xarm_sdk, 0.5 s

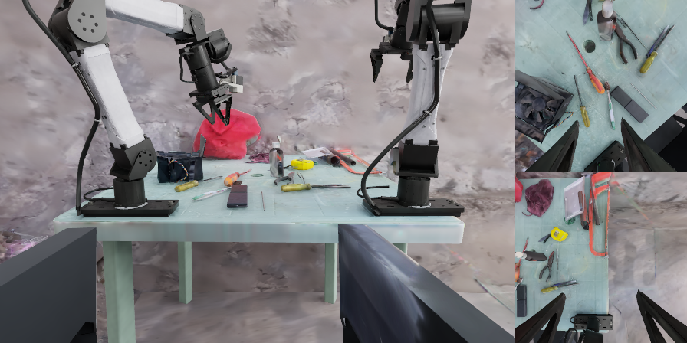R 276 -358 306, 45 1 -89, -1 -100 -2, 92. L 202 134 192, 25 -27 -93, -71 -70 1, 54. Camera -657 30 236, 98 0 -21, 0 -100 0
right.set_servo_cartesian([275.7, -357.6, 306.4, -178.9, -26.9, -0.9])
right.set_gripper_position(850)
left.set_servo_cartesian([202.2, 134.1, 191.9, 179.3, -21.9, -45.1])
left.set_gripper_position(501)

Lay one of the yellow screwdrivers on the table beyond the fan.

left.set_servo_cartesian([163.6, 0.9, 127.5, 179.6, -20.1, -71.6])
left.set_gripper_position(502)
